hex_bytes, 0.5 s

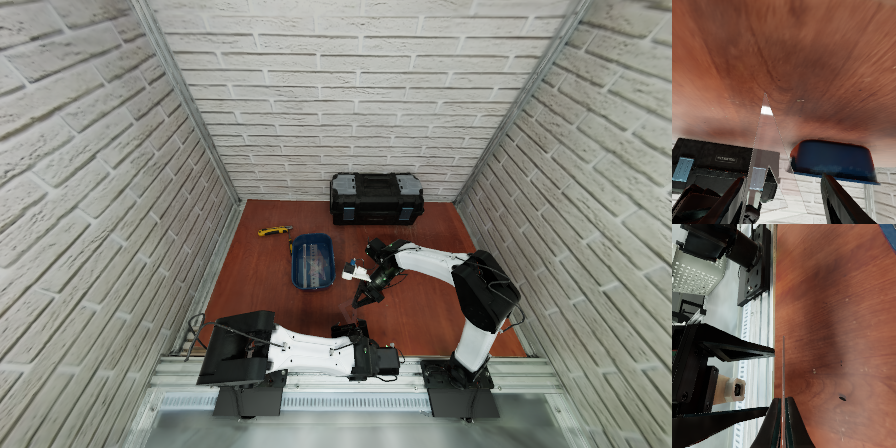R 72 697 227, -66 53 -53, 1 71 70, 2. L 47 719 171, -1 74 67, -98 13 -16, 55. Camera 799, 1 78 63, 100 -1 0

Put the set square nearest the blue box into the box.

8277F07AE7F18087EAFFF62FA718616A478F5605EB
